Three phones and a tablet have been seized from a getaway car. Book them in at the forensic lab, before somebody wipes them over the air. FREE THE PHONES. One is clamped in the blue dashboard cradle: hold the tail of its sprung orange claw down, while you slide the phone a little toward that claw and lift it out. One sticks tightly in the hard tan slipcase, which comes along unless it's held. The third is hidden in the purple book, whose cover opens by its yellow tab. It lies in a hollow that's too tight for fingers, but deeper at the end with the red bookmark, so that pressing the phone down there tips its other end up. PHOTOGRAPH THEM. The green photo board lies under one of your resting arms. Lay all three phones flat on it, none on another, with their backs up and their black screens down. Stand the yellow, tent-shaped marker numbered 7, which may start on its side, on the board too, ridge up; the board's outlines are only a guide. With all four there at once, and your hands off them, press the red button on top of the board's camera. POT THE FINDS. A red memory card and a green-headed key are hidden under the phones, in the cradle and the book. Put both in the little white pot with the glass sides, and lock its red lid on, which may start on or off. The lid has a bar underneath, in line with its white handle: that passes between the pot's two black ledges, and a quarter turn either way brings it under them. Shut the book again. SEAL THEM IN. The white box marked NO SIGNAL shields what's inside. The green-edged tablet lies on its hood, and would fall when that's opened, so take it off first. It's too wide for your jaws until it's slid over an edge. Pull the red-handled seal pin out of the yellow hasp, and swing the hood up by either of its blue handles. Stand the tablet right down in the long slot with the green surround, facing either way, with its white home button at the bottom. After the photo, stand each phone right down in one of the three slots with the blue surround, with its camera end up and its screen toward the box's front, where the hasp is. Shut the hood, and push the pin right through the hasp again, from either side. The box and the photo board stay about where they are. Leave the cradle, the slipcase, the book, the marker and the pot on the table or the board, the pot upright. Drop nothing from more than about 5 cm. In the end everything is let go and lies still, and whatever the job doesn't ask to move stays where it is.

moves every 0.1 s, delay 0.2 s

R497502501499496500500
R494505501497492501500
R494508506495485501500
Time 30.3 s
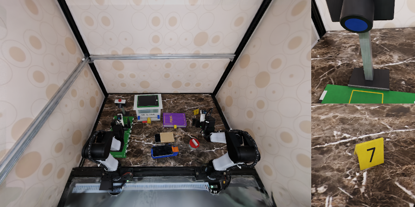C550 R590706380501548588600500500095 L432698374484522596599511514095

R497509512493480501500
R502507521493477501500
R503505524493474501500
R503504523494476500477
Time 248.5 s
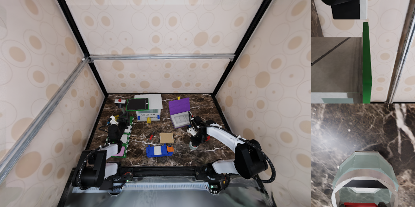C550 R573712327497600494589505546031 L450675371524500597500400501046

R498494507503500501500
R498495505
R499497502
hold
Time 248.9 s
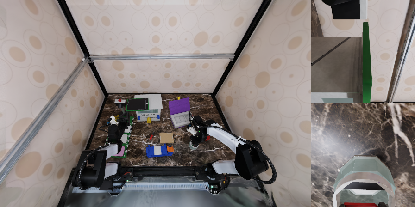C550 R572711328496600497589505546031 L450675371524500597500400501046

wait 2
R500501500
R500501501
R501503502500501499500
R501505502
R501506502
R501508500499500498500
R501508499
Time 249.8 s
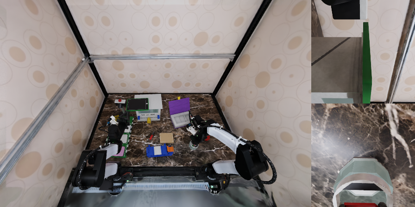C550 R572710329496600498589504545031 L450675371524500597500400501046

R501508497
R502507497
R502507496
R501507496497500499514
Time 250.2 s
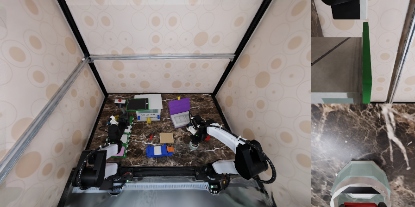C550 R572710330497600499589503545031 L450675371524500597500400501046

R501507496497500499510
R501506496497500499506
R501504496
R501503497
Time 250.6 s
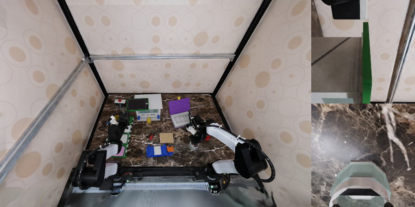C550 R572711330497600498589503545041 L450675371524500597500400501046

R501502497
R501501498
hold
hold
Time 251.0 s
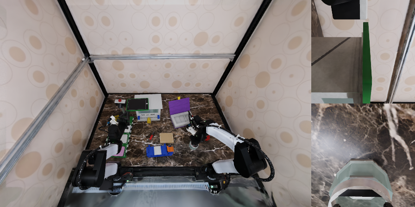C550 R572712329498600497589503545041 L450675371524500597500400501046

R501499497
R502499495498500499500
R503493494498502499500
R503486495497503499500
R505480499499507499500
R506475506501512500500
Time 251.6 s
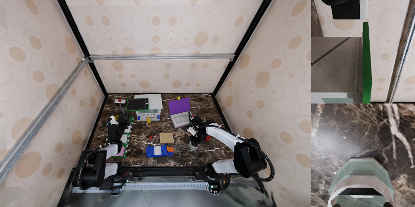C550 R573712328499600495590503544041 L450675371524500597500400501046

R508477512504518500500
R512481515504523500500
R514486514503525500500
R515488515503526500500
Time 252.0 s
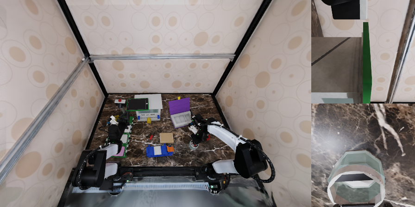C550 R574708329499600495594503534041 L450675371524500597500400501046

R515490515503526499495
R515491515502527499495
R516492515502527499500
R516492515502527499500
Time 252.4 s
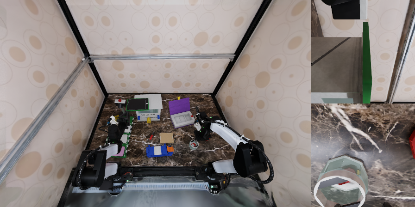C550 R579706332498600497600502509038 L450675371524500597500400501046

R516493515503527499500
R516493515503527499500
R516494516503527499500
R516494518503527499500
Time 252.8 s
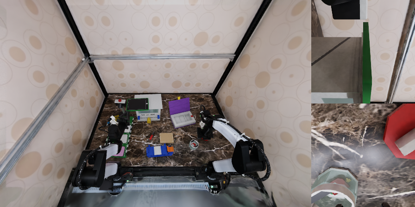C550 R584706335498600497598501482036 L450675371524500597500400501046

R517494519504527499500
R517495519504527499500
R517495519504527499500
R517496519504527498500
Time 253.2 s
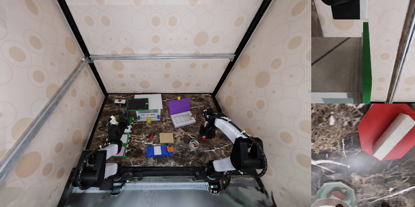C550 R589706338498600497590500457036 L450675371524500597500400501046

R518496519504528498500
R517497518504526498500
R514496516504520498500
R512496515504517498500
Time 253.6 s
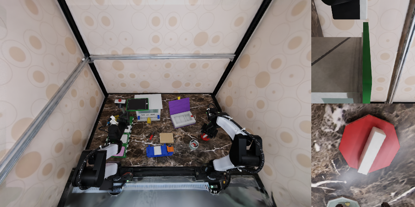C550 R593707341498600498576500435036 L450675371524500597500400501046

R511495514504515499500
R512495515503515499500
R511495514503513499500
R511496513503512499500
